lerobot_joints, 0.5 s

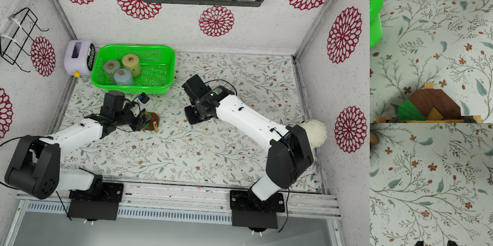R joints 43 92 76 -52 2 17, 275 -56 157, 31 21 -93, 44 -90 -6, 21. L joints -18 76 33 -3 22 21, 302 140 102, 51 -56 -65, -75 -66 -1, 55. Camera -164 -44 912, 48 3 -88, 6 -100 0
{"right_j1.pos": 42.8, "right_j2.pos": 92.4, "right_j3.pos": 75.8, "right_j4.pos": -52.0, "right_j5.pos": 2.0, "right_j6.pos": 17.0, "right_grip.pos": 22, "left_j1.pos": -17.7, "left_j2.pos": 76.2, "left_j3.pos": 33.5, "left_j4.pos": -2.9, "left_j5.pos": 22.2, "left_j6.pos": 21.3, "left_grip.pos": 59}

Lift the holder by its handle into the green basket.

{"right_j1.pos": 42.8, "right_j2.pos": 92.4, "right_j3.pos": 75.8, "right_j4.pos": -51.9, "right_j5.pos": 2.0, "right_j6.pos": 17.0, "right_grip.pos": 23, "left_j1.pos": -18.5, "left_j2.pos": 78.7, "left_j3.pos": 34.0, "left_j4.pos": -1.6, "left_j5.pos": 21.0, "left_j6.pos": 20.0, "left_grip.pos": 59}
